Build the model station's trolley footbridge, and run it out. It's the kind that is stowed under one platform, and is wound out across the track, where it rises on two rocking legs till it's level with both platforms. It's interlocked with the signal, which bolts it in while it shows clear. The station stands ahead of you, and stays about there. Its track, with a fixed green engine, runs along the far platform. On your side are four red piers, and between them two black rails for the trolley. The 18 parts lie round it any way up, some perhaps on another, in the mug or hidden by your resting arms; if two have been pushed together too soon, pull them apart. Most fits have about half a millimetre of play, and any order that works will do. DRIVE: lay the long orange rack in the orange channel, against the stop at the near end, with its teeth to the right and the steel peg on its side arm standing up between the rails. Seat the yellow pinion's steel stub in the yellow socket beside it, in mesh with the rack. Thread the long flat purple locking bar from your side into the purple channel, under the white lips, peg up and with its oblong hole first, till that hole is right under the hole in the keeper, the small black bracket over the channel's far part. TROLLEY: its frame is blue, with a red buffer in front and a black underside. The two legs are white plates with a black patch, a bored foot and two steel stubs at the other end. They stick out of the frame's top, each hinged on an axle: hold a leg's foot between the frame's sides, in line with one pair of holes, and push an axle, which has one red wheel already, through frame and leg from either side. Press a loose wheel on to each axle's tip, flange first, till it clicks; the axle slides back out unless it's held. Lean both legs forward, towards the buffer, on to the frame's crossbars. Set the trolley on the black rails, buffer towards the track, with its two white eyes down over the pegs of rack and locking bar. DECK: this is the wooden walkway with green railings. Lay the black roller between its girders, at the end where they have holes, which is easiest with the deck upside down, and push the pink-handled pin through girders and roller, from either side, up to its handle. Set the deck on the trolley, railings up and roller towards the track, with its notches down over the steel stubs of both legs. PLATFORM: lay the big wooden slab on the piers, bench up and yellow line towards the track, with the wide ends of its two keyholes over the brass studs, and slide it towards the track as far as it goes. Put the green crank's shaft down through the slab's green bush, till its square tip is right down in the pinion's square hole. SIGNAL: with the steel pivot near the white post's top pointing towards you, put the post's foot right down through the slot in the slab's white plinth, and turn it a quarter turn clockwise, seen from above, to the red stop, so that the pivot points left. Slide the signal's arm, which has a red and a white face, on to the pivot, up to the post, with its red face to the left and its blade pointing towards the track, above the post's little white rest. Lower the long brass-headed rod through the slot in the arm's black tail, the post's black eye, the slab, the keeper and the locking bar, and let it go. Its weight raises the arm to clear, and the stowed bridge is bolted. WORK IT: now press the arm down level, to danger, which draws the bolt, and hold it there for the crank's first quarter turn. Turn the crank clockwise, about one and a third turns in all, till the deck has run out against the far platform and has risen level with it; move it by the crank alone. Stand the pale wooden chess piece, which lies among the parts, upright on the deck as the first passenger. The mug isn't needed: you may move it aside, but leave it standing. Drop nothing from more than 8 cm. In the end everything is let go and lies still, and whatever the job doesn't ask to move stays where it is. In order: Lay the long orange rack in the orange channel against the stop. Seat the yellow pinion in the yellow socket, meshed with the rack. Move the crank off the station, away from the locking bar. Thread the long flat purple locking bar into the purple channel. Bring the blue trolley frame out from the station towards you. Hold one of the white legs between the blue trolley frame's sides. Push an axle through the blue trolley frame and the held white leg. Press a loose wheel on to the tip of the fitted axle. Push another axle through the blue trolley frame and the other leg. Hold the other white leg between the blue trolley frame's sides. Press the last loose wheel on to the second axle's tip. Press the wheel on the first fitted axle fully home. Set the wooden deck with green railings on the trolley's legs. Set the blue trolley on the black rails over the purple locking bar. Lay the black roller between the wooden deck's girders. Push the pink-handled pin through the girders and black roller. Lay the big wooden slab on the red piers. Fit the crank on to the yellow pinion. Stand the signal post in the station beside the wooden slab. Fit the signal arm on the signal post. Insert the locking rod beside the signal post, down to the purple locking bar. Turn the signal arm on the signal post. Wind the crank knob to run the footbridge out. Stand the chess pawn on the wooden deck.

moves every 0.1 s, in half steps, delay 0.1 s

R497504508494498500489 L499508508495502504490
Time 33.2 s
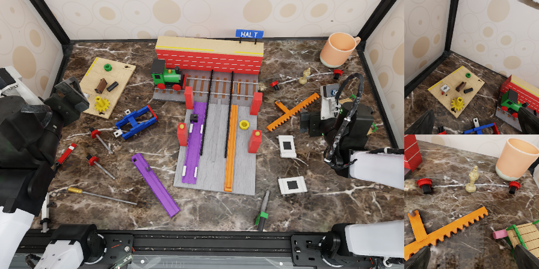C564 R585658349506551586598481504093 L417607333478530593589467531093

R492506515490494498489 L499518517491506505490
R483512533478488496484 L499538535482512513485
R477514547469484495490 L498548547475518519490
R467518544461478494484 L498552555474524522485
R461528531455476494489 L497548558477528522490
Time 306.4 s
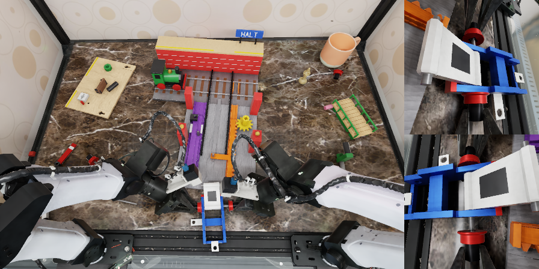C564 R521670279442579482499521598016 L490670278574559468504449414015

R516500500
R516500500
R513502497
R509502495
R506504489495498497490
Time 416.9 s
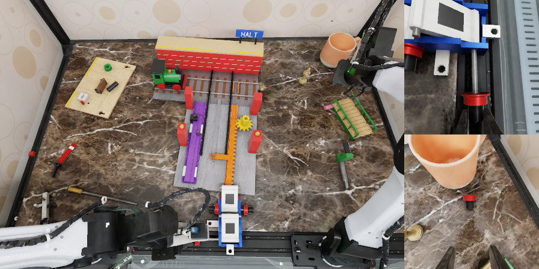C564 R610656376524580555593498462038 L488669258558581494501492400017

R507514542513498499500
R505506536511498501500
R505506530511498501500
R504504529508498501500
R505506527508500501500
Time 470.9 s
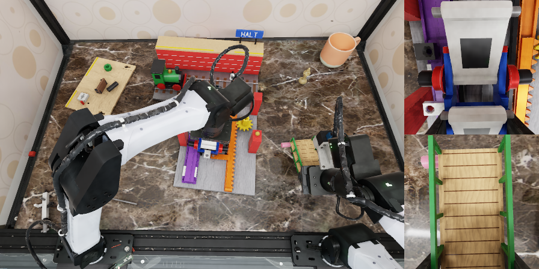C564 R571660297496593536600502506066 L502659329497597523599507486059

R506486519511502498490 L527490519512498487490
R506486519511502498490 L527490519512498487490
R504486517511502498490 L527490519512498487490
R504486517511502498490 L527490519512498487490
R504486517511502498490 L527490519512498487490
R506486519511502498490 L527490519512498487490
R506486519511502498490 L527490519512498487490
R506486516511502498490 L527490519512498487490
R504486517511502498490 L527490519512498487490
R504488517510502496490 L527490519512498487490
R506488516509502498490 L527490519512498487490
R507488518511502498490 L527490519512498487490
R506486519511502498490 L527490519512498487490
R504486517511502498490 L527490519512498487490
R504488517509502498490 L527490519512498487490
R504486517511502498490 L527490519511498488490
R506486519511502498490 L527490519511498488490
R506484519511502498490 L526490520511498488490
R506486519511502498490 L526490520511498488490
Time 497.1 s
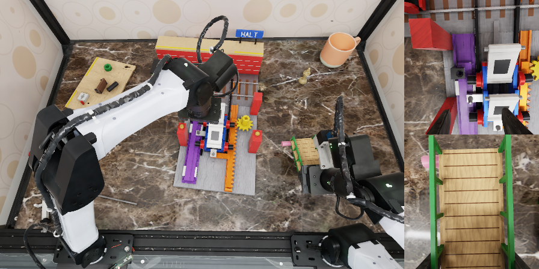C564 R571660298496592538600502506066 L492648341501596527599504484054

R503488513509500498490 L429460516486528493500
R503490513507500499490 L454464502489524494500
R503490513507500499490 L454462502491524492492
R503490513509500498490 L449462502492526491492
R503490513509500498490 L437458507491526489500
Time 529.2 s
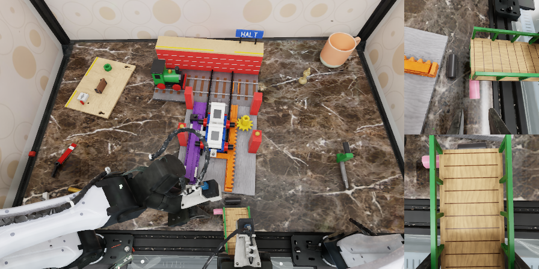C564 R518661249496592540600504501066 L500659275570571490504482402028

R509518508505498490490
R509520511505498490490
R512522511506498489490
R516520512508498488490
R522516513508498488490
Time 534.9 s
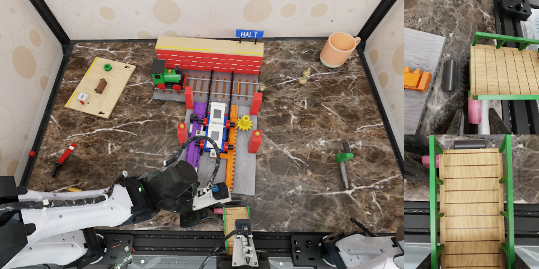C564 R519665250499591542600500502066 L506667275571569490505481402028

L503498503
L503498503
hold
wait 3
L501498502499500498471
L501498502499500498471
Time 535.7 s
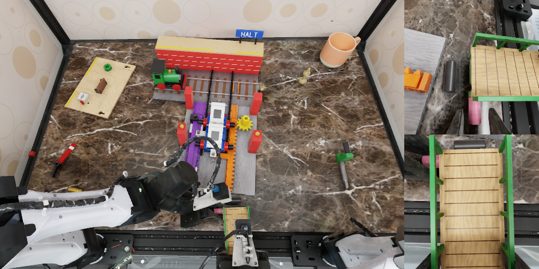C564 R519665250499591542600500502066 L506667276571569491505482402013

L503498500499500498488
L502498499499500498488
L500498500499500498488
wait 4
L494500500
L489498499
L475500495
L461500494
L448500495
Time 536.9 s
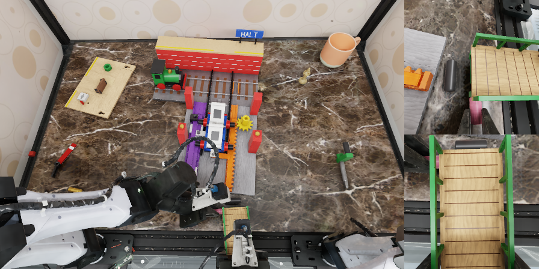C564 R518665250497590543600501504066 L504667276573568491505482402012

R507500499 L441502493
R509502498496502495490 L438506490
R505502496 L440506489498504504490
R503502495 L441508490500504506490
R500502494 L444508493498504504490
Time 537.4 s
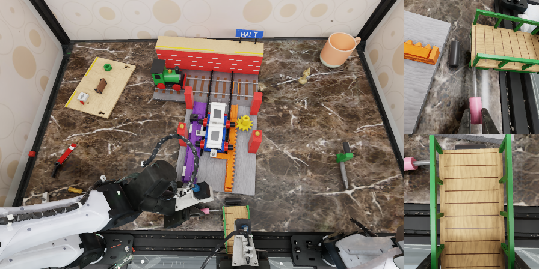C564 R519664250499590544600500502066 L494666276573567492506481402012

R500502494 L454514502498504504490
R499502493 L462518512498504504490
R499502493 L471520522
R499502493 L480522523498506504490
R500502494494498502490 L489516518498508501490
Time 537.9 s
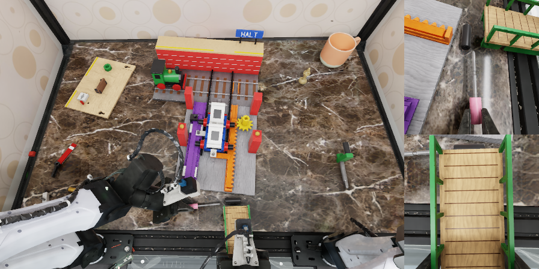C564 R519664250499590544600500502066 L487670280572569493510480402012

R502500496497498505490 L497506515500508497490
R504500499495496512490 L505494509503508495490
R503494500496496520490 L507490505503508495490
R498490501495496528490 L507488502503506495490
R492486499495496531490 L507488502502506496490
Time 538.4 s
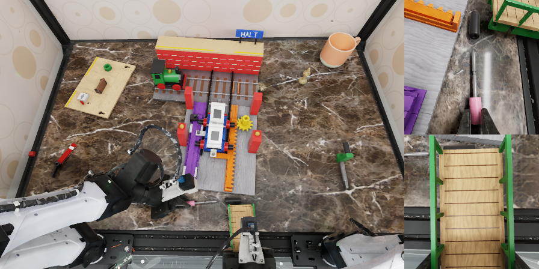C564 R523665252497590543600503501066 L486672282571570492509480402012

R488488505496494530490 L506490500502506496490
R484490509498494525490 L506490500502506496490
R479492516500494521490 L504490499
R478492517500494516490 L504490499
R476492518501494513490 L503492500
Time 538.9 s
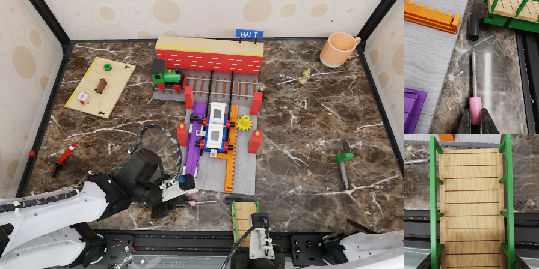C564 R524665254488590542599513500066 L486672282571570492508481402012

R476496515499492511490 L504490499
R478500514501492510490 L504492499
R478500511501490510490 L504492499
R478500506501490510490 L503492500
R477500504501492510490 L503492500
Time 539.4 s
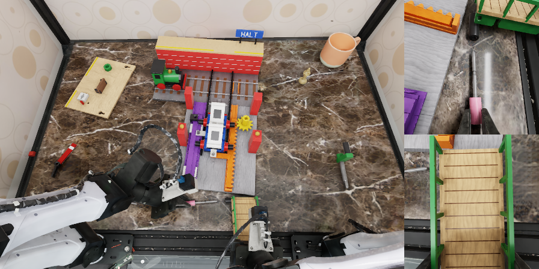C564 R524666257488590542599513500066 L486671282571570492508481402012

R477496501501492510490 L504490499
R479494500501492510490 L504492499
R479494500501492510490 L504492499
R482494500499492508490 L504492499
R482494500499494508490 L504492499
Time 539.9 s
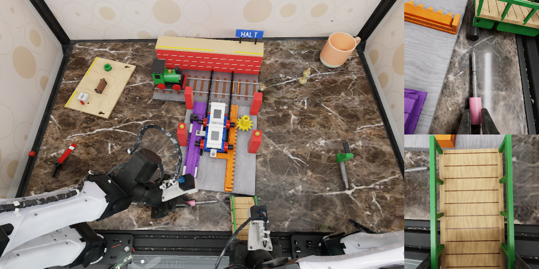C564 R524666257487590542599514501066 L486671282571570492508481402012

R482494500499494508490 L503492500
R482494500499494508490 L503492500
R482494500499494508490 L503494500
R480494499499492508490
R480494499499492508490
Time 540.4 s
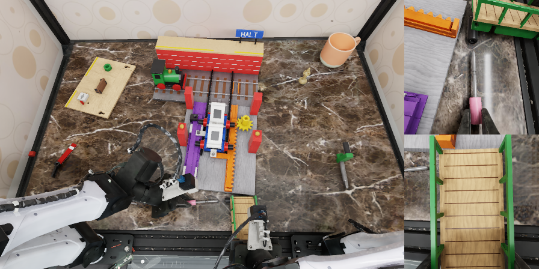C564 R524666257487590542599514501066 L487671282572569492506481402012

R482494497499492508490
R482494497499494508490
R483494499499494508490
R483494499499494508490
R482494500499494508490
R483494499499494508490
R483494499499494508490
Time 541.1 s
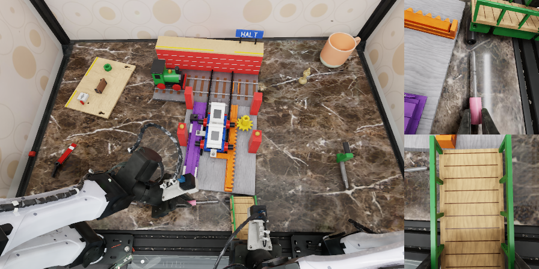C564 R524666257487590542599514501066 L487670282572569491505481402012

R483494499499494508490
R483494499499494508490
R483494499499494508490
R483494499501494507490
R486494499500496506490
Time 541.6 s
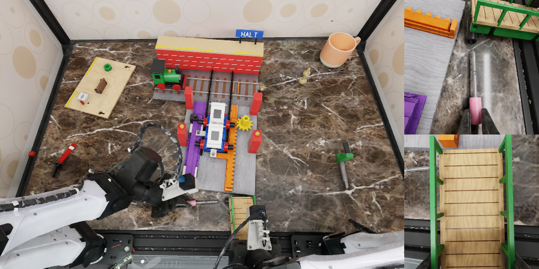C564 R523666257485590541599516502066 L487670282572569491506481402012

R492496499
R494496500
R496496501
R496496501
R496496501
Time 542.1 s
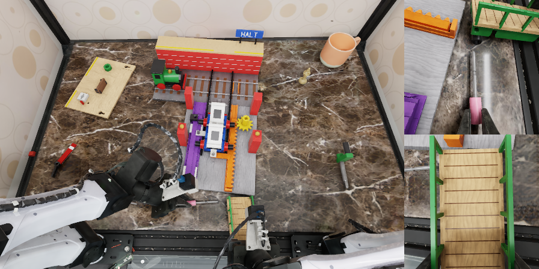C564 R522666257484590541599517503066 L487670282572569491506481402012

R496498501
R496498501
R497498500
hold
hold
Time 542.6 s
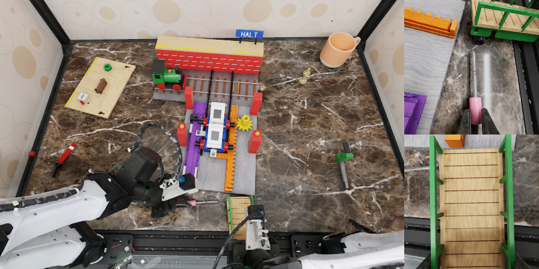C564 R522666257483590541598517503066 L487670282572569491506481402012

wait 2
R495498494501502502490
R495498488
R494498487501506502490
R494498484500506500490
R493498482502506499490
R493498482
R497498487
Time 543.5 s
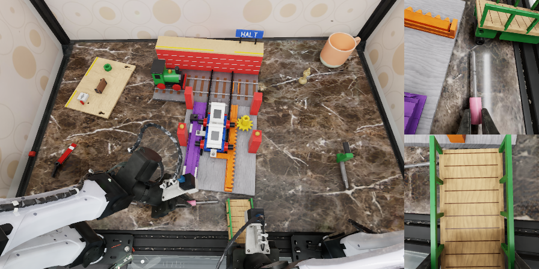C564 R521666254483589542598518502066 L487670282572569491506481402012

R498498494
R500496497
R499496498
R499496498
R497496497
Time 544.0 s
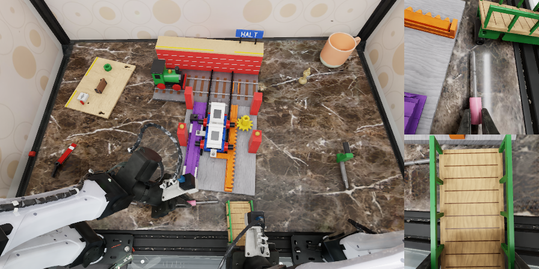C564 R521666254483589542598518501066 L487670282572569491506481402012

R497496497
R497496497
R497498497
R497498497
hold
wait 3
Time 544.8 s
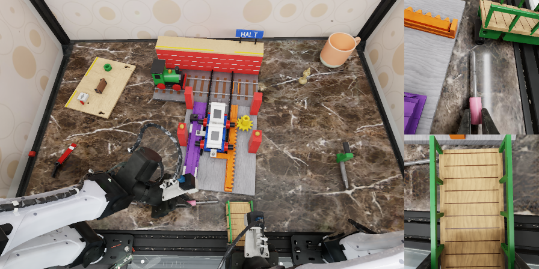C564 R521666254484589542598517501066 L487670282572569491506481402012

hold
hold
hold
hold
hold
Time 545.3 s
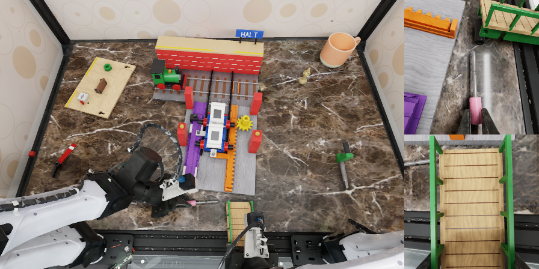C564 R521666254484589543599517500066 L487670282572569491506481402012

R496502501
R493504501
R487506501
R483506502
R484508500
R487510501
R490508501
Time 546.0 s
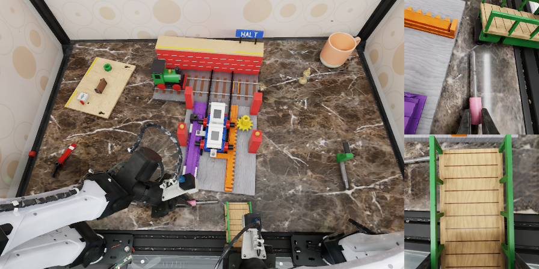C564 R520667253485589543599516501066 L487670282572569491506481402012

R493508501
R496506501
R498506501
R498506501
R498506501
R498506501
R498506501
R498506501
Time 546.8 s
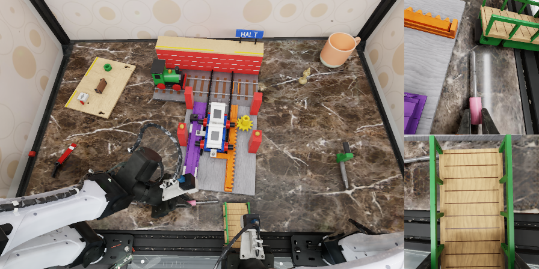C564 R519667253484589543598517500066 L487670282572569491506481402012

R500506503
R503506503
R504506502
R507506502
R507506502
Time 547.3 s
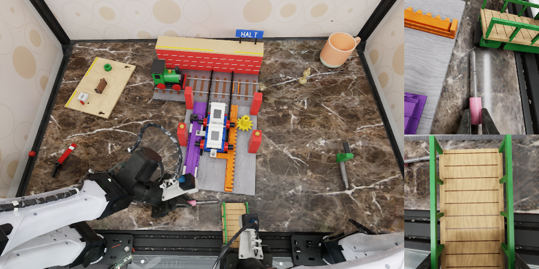C564 R518667253483589543598518501066 L487670282572569491506481402012

R507504502
R507504502
R507504502
R507504502
R507504502
R507504502
R506504500
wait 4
R500502500
R501502502
R500504503
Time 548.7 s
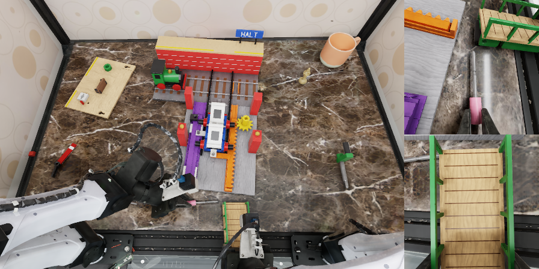C564 R519668253484589543599517501066 L487670282572569491506481402012

R500504503
R498504501
R498504501499500498490
R497504500
R497506500499500496490
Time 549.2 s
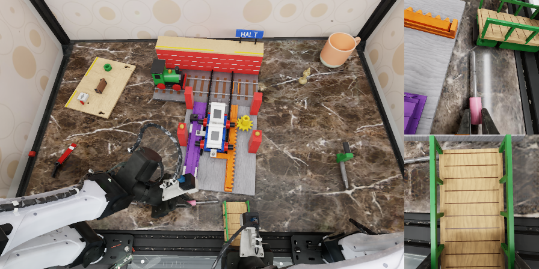C564 R519668254484589543599517501066 L487670282572569491506481402012

R499506498498500494490
R500500500500500500490
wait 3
R500500500500500497490
R500500500499500496490
R500500500499500493490
R500498500499500490490
R500498500498500489490
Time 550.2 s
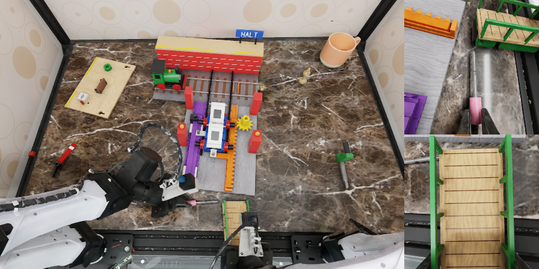C564 R519668255486589544599515502066 L487670282572569491506481402012

R500498497497500487490
R500498497497500487490
R499496496497500487490
R499496496497500487490
R500496497495498488490
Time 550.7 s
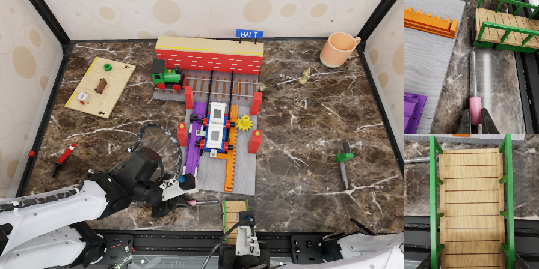C564 R519669255491590543600509501066 L487670282572569491506481402012

R499496496496498490490
R499496496496498490490
R498496494498500491490
R496498495496500493490
R497498497495500494490
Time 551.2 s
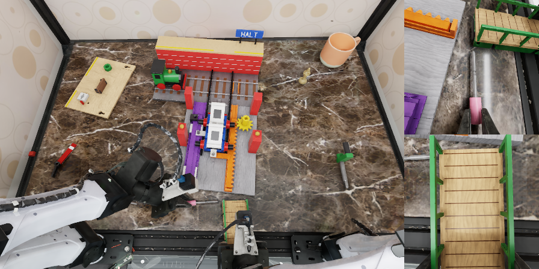C564 R519669255495590543600505501066 L487670282572569491506481402012

R497500497495500494490
R497500497496500495490
R498502494496500495490
R498502494
R498504494
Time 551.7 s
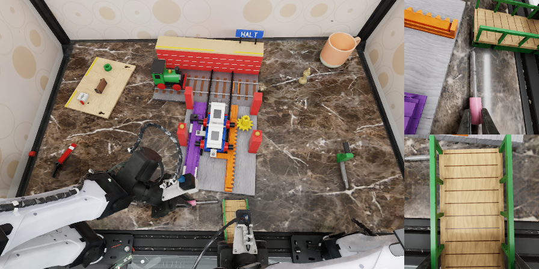C564 R519669255496590543600504501066 L487670282572569491506481402012

R498506494
R498506494
R498508494
R498508494
R498508494
R498508494
R498508494
R498508494
R498508494
R498508494
R498508494
R498508494
R498508494498500494490 L502502496
R498508494496500493490 L505504493498502501490
R498508494495500491490 L508506493
R498510494495500491490 L509508492
R498508494495502491490 L513508494
R498508494496502490490 L515506495
R498508494496502493490 L511506498
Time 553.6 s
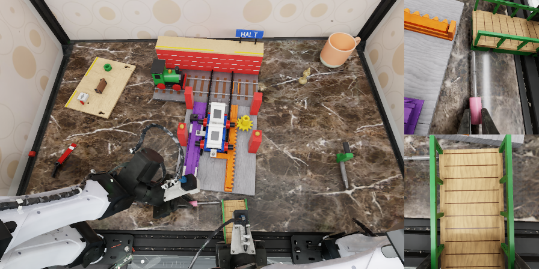C564 R518669255499590543600500502066 L489671281572568490505480402012

R498508494496502495490 L508504501
R498508494495502497490 L506502500
R498508494495502497490 L504502502
R498508494495502497490 L503504500
R498508494 L503504500
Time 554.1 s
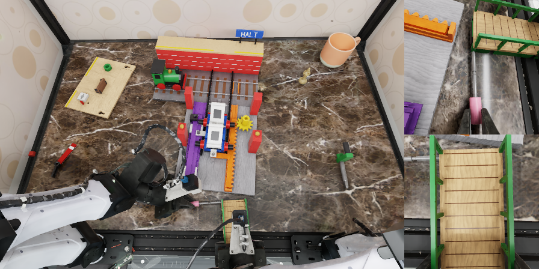C564 R518669255500590543600499502066 L489671282572568490505480402012

R498508494 L502504499
R498508494 L502504499
R498508494 L502504499
R498508494 L502504499
R498508494 L502504499
R498508494 L502504499
R498508494 L502504499
R498508494
R498508494
R499508493
R498508494
R498508494
R499508493
R499508493
R499508493
R499508493 L500500497
R499508493 L500500494
R499508493 L501502492
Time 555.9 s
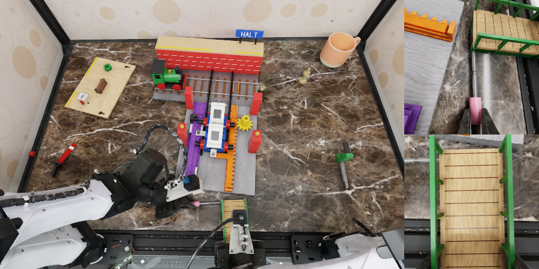C564 R518669255500590543600499502066 L490671281572569490505480402012

R499508493 L499502493
R499508493 L498502494
R499508493 L499502496
R499508493 L499504496
R499508493 L500504497
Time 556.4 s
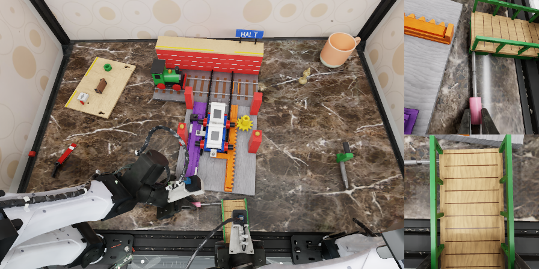C564 R518669255500590543600499502066 L491671281572569490505481402012

R499508493 L502504499
R499508493 L502504499
R499508493 L504502499
R499508493 L506502500
R499508493 L504500499
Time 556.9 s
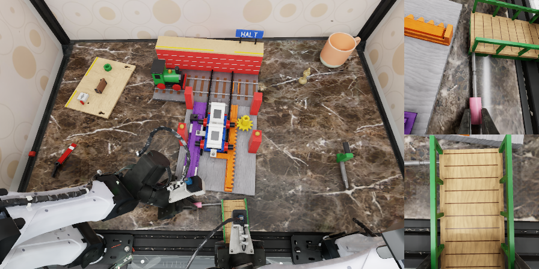C564 R518669255500590543600499502066 L492671281572569490505481402012

R499508493
R499508493
R499508493
R499508493
R499508493
R499508493
R499508493
R499508493 L502502499
R499508493 L504502499
R499508493 L507500499
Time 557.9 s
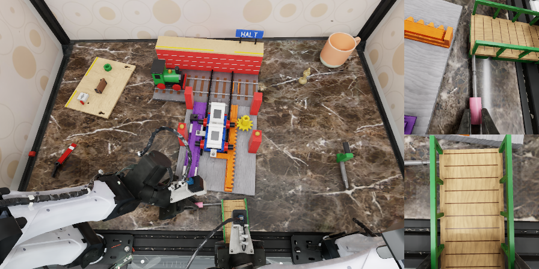C564 R518669255500590543600499502066 L492671281572569491505481402012

R499508493 L510500499
R499508493 L513500499
R499508493 L516500500
R499508493 L518500500
R499508493 L520500501
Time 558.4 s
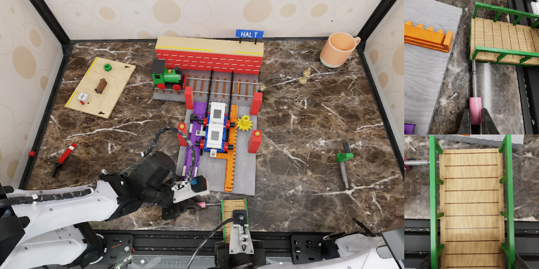C564 R518669255500590543600499502066 L494671281571569491506481402012

R499508493 L516500500
R499508493 L516500500
R499508493 L517500501
R499508493 L517500501
R499508493 L517500501
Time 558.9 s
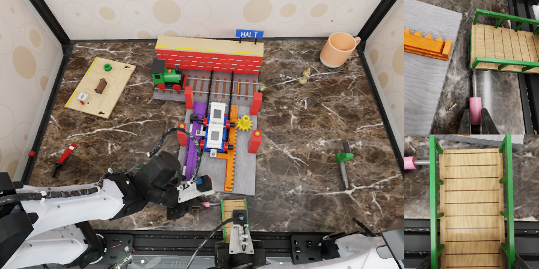C564 R518669255500590543600499501066 L497671281571570491506481402012

R499508493 L518500500
R499508493 L516500500
R499508493 L518500500
R499508493 L518498500
R499508493 L517498501
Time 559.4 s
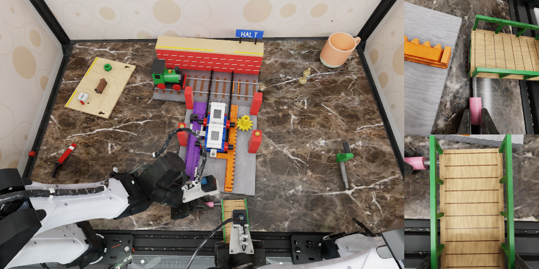C564 R518669255500590543600499501066 L500671281571570491506481402012

R499508493 L518498500
R499508493 L517498498
R499508493 L518498500
R499508493 L518498500
R499508493 L518498500
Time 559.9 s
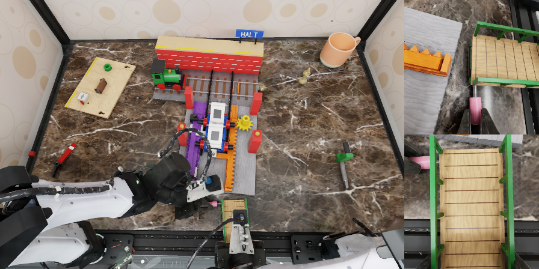C564 R518669255500590543600499501066 L502671281571570491506481402012

R499508493 L517498498
R499508493 L517498498
R499508493 L518498500
R499508493 L520498499
R499508493 L523498499
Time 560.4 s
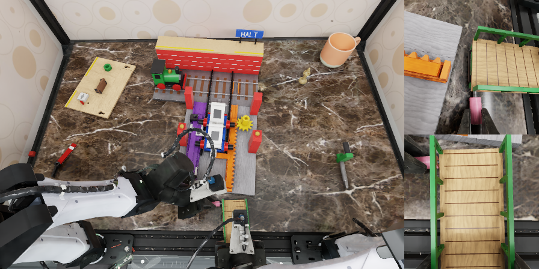C564 R519669256501590543600499500066 L504671281571570491506481402012

R496508493 L500500500500500500490
R495508494 L500500500
R493508492
R493508492
R493508492 L499500498
R493508492 L497500500
R493508492 L497500500500504500490
R493508492 L496500501499506498490
R493508492 L496500501499508498490
R493508492 L497502500500512497490
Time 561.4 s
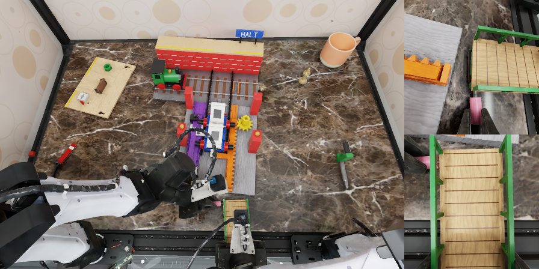C564 R519669256501590543600498500066 L504671282571570491505482402012

R493508492 L499502498499512498490
R493508492 L500502497497512497490
R493508492 L502500496497510497490
R493508492 L505500496497508497490
R493510492 L506500495496506498490
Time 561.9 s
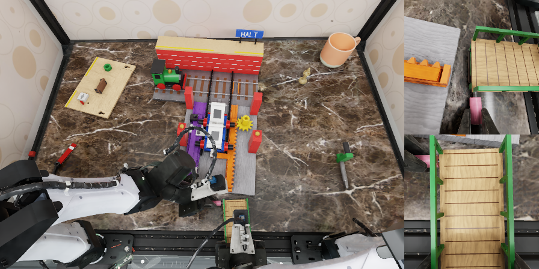C564 R519669256501590543600498500066 L504672282571570489502483402012

R493508492 L507500496496504498490
R493508492 L509500498
R493508492 L510500499
R493508492 L513500499
R493508492496496498490 L513500499
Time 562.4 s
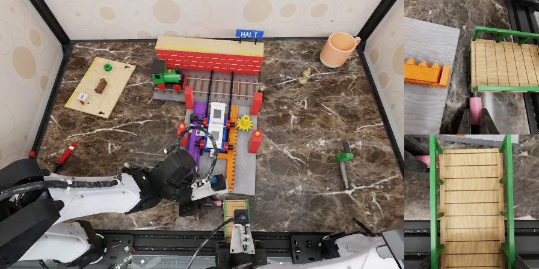C564 R519669256502590543600499499066 L505672282571570488501482402012

R493508492497494497490 L516498500
R493508492497494497490 L518498500
R493508492497494497490 L518498500
R492508494497492497490 L520498499
R491508492496492498490 L520500499
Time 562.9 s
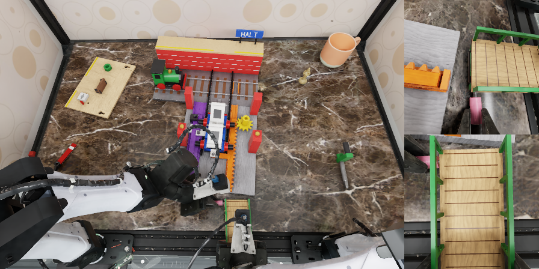C564 R520669256503590543600499497066 L506672282571570488501482402012

R491508492496492498490 L523498499
R488508492496490498490 L520498499
R488508492496490498490 L517498498
R486508491496490498490 L516498497
R485508492496490498490 L516498497
